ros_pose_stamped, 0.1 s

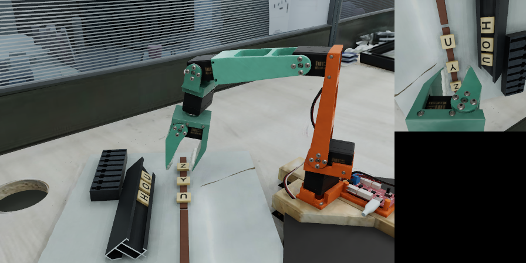R 182 -25 57, 18 -6 -98, 97 15 17, 21. Camera 53 400 298, 21 -88 -42, -97 -23 -1
pose: {position: {x: 0.1817, y: -0.0250, z: 0.0574}, orientation: {x: 0.650, y: 0.754, z: 0.034, w: 0.088}}
gripper: {position: 0.0208}

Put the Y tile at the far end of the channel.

pose: {position: {x: 0.1779, y: -0.0282, z: 0.0525}, orientation: {x: 0.611, y: 0.789, z: 0.017, w: 0.067}}
gripper: {position: 0.0207}
